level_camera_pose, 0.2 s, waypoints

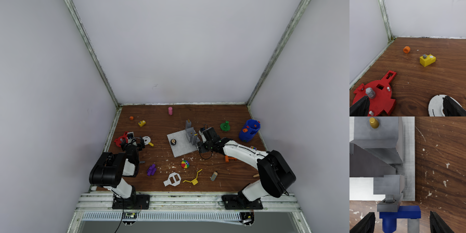R 172 839 441, -19 87 46, 95 5 29, 71. L -296 811 484, -27 21 94, 96 10 26, 94. Camera 910, -1 77 64, 100 2 0
R543710360481587546595505529071 L426703371473521594596510526094

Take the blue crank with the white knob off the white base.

R543710361480587546595505531070
